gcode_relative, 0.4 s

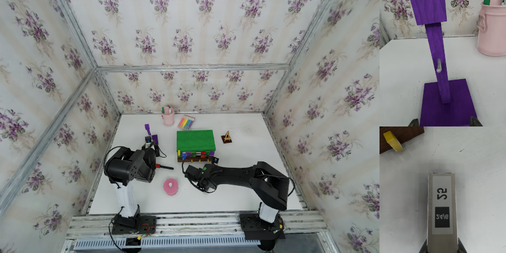R 210 -76 39, 40 -24 -88, -45 -89 4, 25. L 427 278 66, 95 18 -24, 17 -98 -8, 49. Camera -118 48 884, 64 -2 -77, -2 -100 0

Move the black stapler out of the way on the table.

T1 G91 G1 X21.7 Y-43.5 Z7.7 A-0.1 B0.1 C-1.0 S0.0
T2 G91 G1 X-8.7 Y-5.5 Z11.3 A4.9 B4.3 C-5.3 S49.9
